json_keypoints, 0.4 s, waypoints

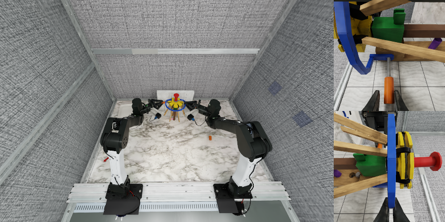R 480 -66 235, 51 86 1, -1 -1 100, 7. L 515 105 206, 49 -87 1, 2 0 -100, 22. Camera -57 67 796, 64 0 -77, 0 -100 0
{"right": {"points": [418.9, -169.5, 234.1, 479.9, -66.0, 221.7, 479.7, -66.1, 248.4]}, "left": {"points": [456.9, 209.4, 205.6, 515.7, 104.7, 185.3, 515.1, 104.6, 227.5]}}

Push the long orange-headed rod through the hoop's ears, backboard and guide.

{"right": {"points": [418.9, -169.4, 234.1, 479.7, -65.9, 225.0, 479.6, -66.0, 245.0]}, "left": {"points": [457.0, 209.3, 203.6, 515.6, 104.5, 194.0, 515.4, 104.5, 214.0]}}
